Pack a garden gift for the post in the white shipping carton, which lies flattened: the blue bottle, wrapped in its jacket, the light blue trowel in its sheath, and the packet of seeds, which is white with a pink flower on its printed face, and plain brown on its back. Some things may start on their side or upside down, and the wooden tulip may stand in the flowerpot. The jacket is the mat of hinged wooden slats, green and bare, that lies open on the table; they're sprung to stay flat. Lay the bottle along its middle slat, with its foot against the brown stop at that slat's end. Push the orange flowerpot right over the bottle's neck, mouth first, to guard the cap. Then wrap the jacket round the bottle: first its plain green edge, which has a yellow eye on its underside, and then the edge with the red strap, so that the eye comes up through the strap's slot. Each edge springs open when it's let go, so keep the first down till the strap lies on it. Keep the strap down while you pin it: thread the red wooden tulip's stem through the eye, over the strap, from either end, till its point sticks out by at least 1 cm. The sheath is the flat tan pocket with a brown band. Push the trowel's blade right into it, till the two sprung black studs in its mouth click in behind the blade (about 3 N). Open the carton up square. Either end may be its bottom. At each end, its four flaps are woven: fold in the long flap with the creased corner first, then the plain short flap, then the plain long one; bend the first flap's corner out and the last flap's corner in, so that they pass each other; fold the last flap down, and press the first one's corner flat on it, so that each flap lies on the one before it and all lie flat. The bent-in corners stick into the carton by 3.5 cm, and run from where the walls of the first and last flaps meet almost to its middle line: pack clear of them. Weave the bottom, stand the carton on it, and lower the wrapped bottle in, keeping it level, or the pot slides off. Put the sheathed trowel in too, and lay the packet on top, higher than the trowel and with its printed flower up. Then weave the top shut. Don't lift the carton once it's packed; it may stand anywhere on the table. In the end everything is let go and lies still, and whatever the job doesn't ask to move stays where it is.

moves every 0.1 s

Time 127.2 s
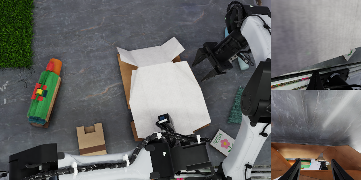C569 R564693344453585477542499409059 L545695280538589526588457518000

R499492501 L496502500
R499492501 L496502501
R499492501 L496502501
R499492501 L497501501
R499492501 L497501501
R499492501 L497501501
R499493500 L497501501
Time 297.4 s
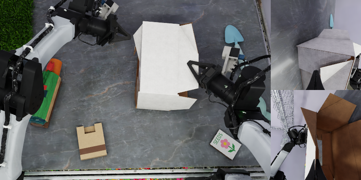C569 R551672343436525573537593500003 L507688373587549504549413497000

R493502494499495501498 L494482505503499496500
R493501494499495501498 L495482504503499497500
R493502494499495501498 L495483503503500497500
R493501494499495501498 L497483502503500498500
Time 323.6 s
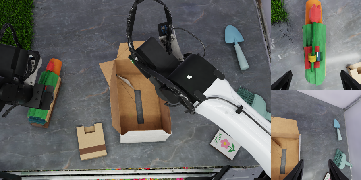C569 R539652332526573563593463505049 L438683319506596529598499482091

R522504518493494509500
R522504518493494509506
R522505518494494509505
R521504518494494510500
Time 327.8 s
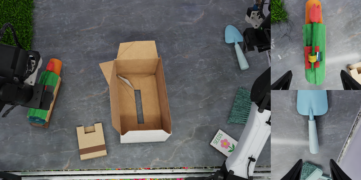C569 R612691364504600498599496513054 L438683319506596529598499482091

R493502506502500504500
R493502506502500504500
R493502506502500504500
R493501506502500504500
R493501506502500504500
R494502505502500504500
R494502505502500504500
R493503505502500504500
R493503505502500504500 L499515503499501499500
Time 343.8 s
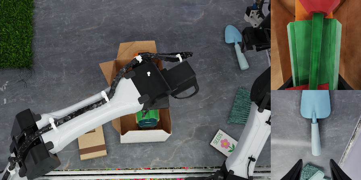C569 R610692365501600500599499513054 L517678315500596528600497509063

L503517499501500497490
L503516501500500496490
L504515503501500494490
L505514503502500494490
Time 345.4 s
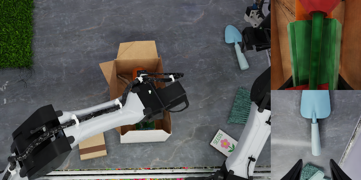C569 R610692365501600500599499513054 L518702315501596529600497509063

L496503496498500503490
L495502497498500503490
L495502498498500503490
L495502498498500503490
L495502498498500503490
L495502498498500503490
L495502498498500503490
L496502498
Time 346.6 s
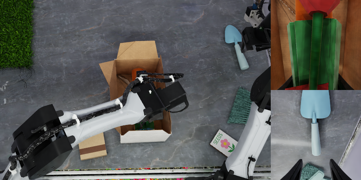C569 R610692365501600500599499513054 L517702314499596528600498509063

hold
hold
L499501499500500501514
L499501499500500501511
L499501500500500501510
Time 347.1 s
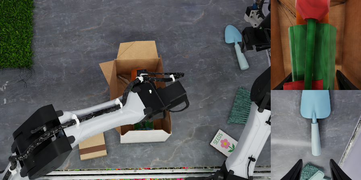C569 R610692365501600500599499513054 L518701315499595530600498510074

L498504497
L497507494496500501500
L497507493496500501500
L497488493496500500500
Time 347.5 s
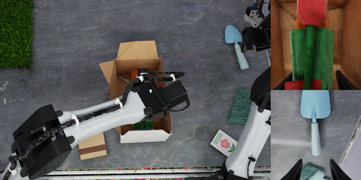C569 R610692365501600500599499513054 L518700316499595531600498510074

L497469493496500499500
L496458492496500499500
L494455491496501499500
L491451491497501499500
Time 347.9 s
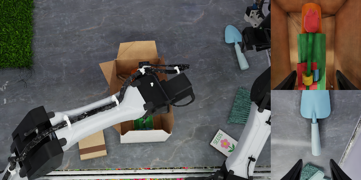C569 R610692365501600500599499513054 L519688317500595532599497510074

L488448493498501499500
L485453492497501502500
L484461491495501505500
L472464476493500505500
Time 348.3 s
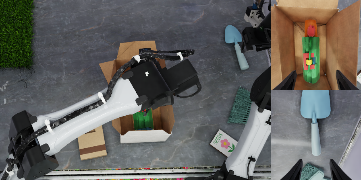C569 R610692365501600500599499513054 L519670317504593535599492510074

L462468461492500505500
L454482453490499507506
L454483453492499504506
L458487456493499503500
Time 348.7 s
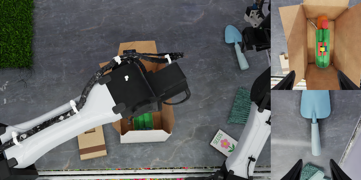C569 R610692365501600500599499513054 L508661309501594533599495511079

L470497467493499503500
L472503470493498503505
L470508468493498503505
L463508463494498503500
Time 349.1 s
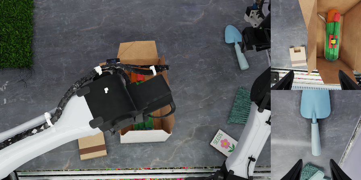C569 R610692365501600500599499513054 L497658300498595531599498513083

L463506461496498500500
L463507462497497497500
L472510470497497497500
L475516473496497498508
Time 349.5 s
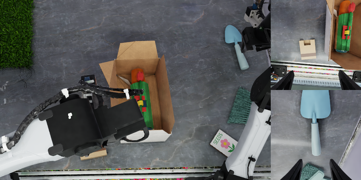C569 R610692365501600500599499513054 L486658290500595532599495514085

L475521473496497499508
L470526469495498501505
L468528469495497501500
L469530472496497500500
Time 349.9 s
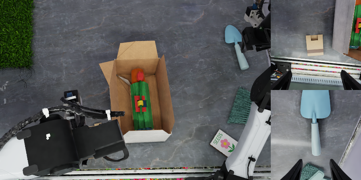C569 R610692365501600500599499513054 L476663283500595531599495516092

L470533474496496501500
L475539476495497501500
L480543477495497501500
L482547478494497501500
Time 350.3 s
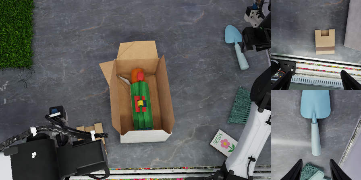C569 R610692365501600500599499513054 L468673277498595530598496518092

L496548486494498501500
L508548493494498502500
L518549498494499503500
L515541498494499503500
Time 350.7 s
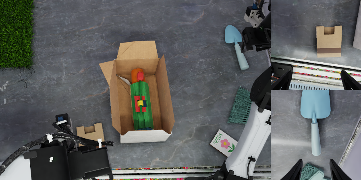C569 R610692365501600500599499513054 L470685276495595530598500519092

L518532500495500501500
L520523502495500498500
L520520504495500499500
L519518504495500499500
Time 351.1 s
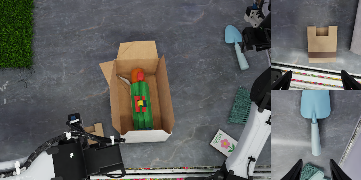C569 R610692365501600500599499513054 L476691279495595530598499520092

L517514502495501498500
L514512500495502498500
L510511498495502500500
L508512497494502501500
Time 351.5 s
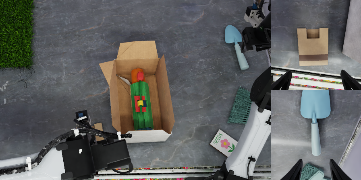C569 R610692365501600500599499513054 L481692281498595530598496520092

L504511496494501501500
L497511493494501502500
L492510491494501503500
L489510489494501504500
L489510489494501504500
L489510489494501504500
L489510489494501504500
L489510490494501504500
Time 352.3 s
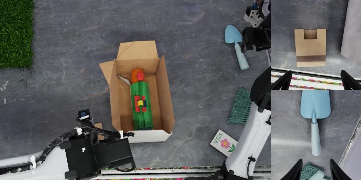C569 R610692365501600500599499513054 L482692282498595530598496521092

L490509490494501503500
L491508490494501503500
L491508490494501503500
L491508491494501503500
L491508491495501503500
L492508490495501503500
L491508491495501503500
L491508491495501503500
L491508491495501503500
L491508491495501503500
L491508491495501503500
R499514499 L491521494495501503500
R499525499500498500500 L491531496495501503500
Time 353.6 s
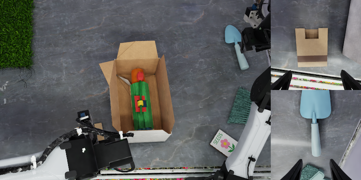C569 R610693365501600500599500513054 L481693281497595530598496521092

R499524498 L492531496495501502500
R500515502503498499500 L497530498495501501500
R502508507505499498500 L499528499495501500500
R501508505505499499500 L499529499495501501500
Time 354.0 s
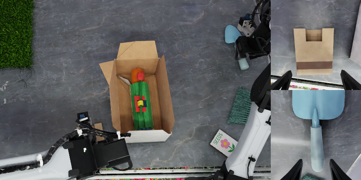C569 R610704364500600496599501513054 L479700282496595530598497521092

R501505504504499499500 L498527498495502501500
R501502503504499499500 L498522497495502501500
R501498503504499499500 L497520496495502501500
R500499502503499499500 L497519496495501501500
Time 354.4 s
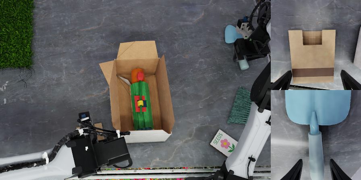C569 R610708365500600497599500513054 L480704283497595530598497521092

R500499501503499499500 L495520495495501502500
R500499501 L495520495495501502500
R500500500 L494520495495502502500
R500497501 L495518495495502502500
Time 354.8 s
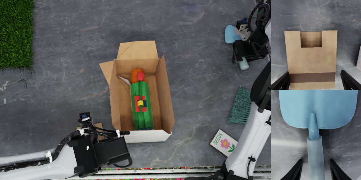C569 R610711365500600498599500513054 L480706284497595530598496521092

R500495500 L494515494495501502500
R499495499 L495513494495501502500
R499495498 L494512493495501502500
R500495498 L494512493495501502500
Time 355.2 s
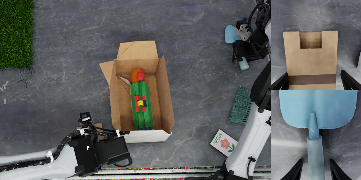C569 R610711365500600498599500513054 L480707284497595530598496520092

R500495499 L494512493495501502500
R499495499 L494512493495501502500
R499495499 L494512493495501503500
R499495499 L495510494495501502500
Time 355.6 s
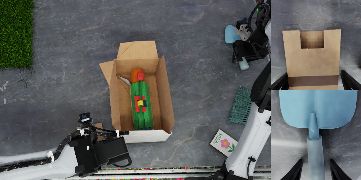C569 R610711365500600498599500513054 L480708284497596529598497520092

R500495498 L496508495496501502500
R500495498 L496507495496501501500
R499495499 L496507495496501502500
R499495499 L496507495496501502500
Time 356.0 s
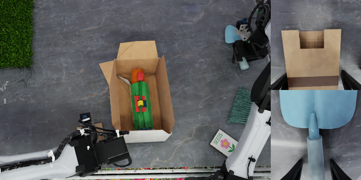C569 R610711365500600499599500513054 L480709284497596529598497520092

R499495499 L496507495496501502500
R500495498 L496506495496500502500
R500495498 L496506495496500502500
R500495499 L496505496497500501500
R500495499 L496504496
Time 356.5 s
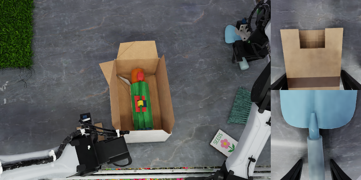C569 R610711365500600499599500514054 L480709283496596527598498520092

R500495499 L496504496
R500495499 L496504497
R500495499 L497504497
R500495499 L497504497
R500495499 L497504497
R500495499 L497503496
R500495499 L497504496
R500495499 L497503497
R500495499 L497502497
R500495500 L498502498
R500495500 L498502498
R500495500 L497502498
R500495500 L497502498
R500495500 L498502498
R500495500 L498502498
R500495500 L498502498
R500495500 L498502498
R500495500 L498502498
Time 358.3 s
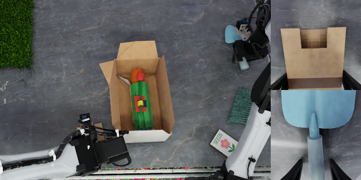C569 R610710365501600500599499514054 L479710283496596527598498520092

R500497500 L498502498
L498502498
L498501498
L498501498
L498501498
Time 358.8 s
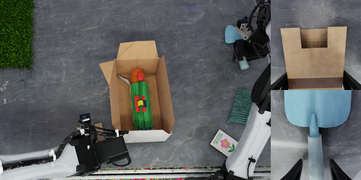C569 R610709365501600500599499514054 L479710283496596526598499520092

R500501499499500500460 L498501498499500501460
R500501499499500500460 L498501498499500501460
R500501499499500500464 L500501499499500500460
R500501499499500500475 L500501499499500500460
